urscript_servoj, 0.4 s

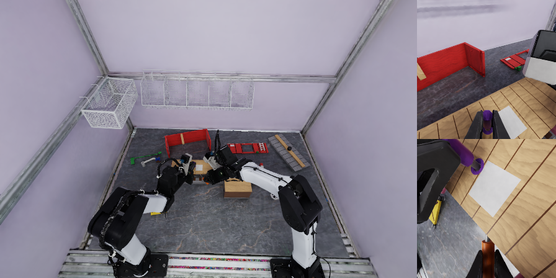R joints 38 118 85 -26 -29 13, 344 64 80, 7 66 -75, 56 -65 -52, 13. L joints -20 97 30 53 9 3, 402 131 124, 85 -47 -24, -48 -88 0, 10. Camera -51 50 859, 64 1 -77, 3 -100 1
servoj([0.6629, 2.0531, 1.4752, -0.4457, -0.4987, 0.2231]) # right
rq_move(220) # right
servoj([-0.3424, 1.6921, 0.5198, 0.9327, 0.1546, 0.0478]) # left
rq_move(227) # left

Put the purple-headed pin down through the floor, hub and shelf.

servoj([0.6633, 2.0525, 1.4736, -0.4410, -0.5008, 0.2232]) # right
rq_move(172) # right
servoj([-0.3424, 1.6921, 0.5198, 0.9338, 0.1544, 0.0479]) # left
rq_move(255) # left
